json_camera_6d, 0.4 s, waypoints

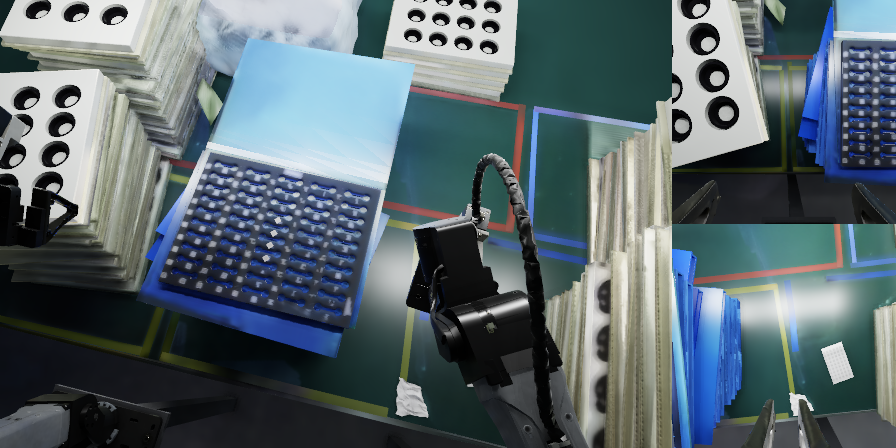R 158 82 614, 15 -7 99, 95 29 -13, 19. L -380 -27 532, 12 -11 99, 97 21 -10, 93. Camera 943, 0 -35 -93
{"right": {"position": [0.158, 0.082, 0.614], "rotation": [0.281, -0.953, -0.111, 0.947, 0.294, -0.127], "gripper": 0.019}, "left": {"position": [-0.380, -0.027, 0.532], "rotation": [0.196, -0.972, -0.132, 0.973, 0.209, -0.098], "gripper": 0.093}}

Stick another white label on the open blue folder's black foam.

{"right": {"position": [0.268, 0.119, 0.654], "rotation": [0.603, -0.763, -0.235, 0.717, 0.647, -0.259], "gripper": 0.020}, "left": {"position": [-0.380, -0.026, 0.532], "rotation": [0.196, -0.972, -0.132, 0.973, 0.210, -0.098], "gripper": 0.093}}
